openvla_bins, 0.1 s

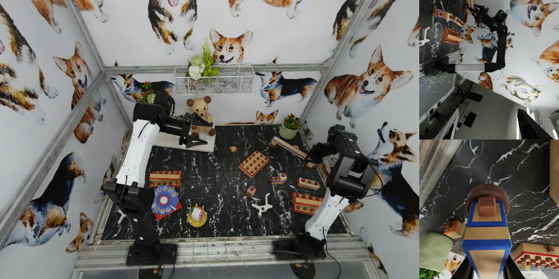R 525 99 953, -18 40 90, -67 62 -41, 31. L -11 -20 634, 96 22 15, 26 -85 -46, 67. Camera 884, 0 -65 -76

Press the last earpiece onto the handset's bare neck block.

128 128 128 128 129 128 0 129 128 128 128 128 128 189
